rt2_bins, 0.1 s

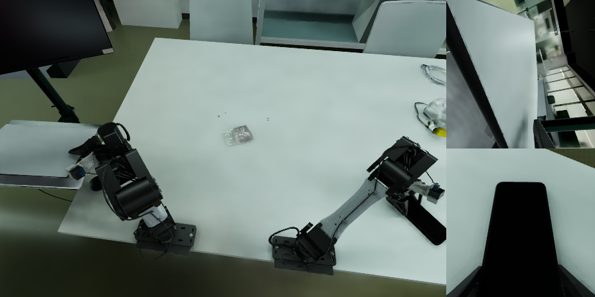R 200 -622 14, -61 -49 -63, -63 78 0, 78. L 172 555 182, -8 98 -16, 35 18 92, 25. Camera -196 4 858, 55 8 -83, 13 -99 -1

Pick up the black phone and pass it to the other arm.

0 128 129 134 128 128 130 155 127 128 124 127 122 129 191
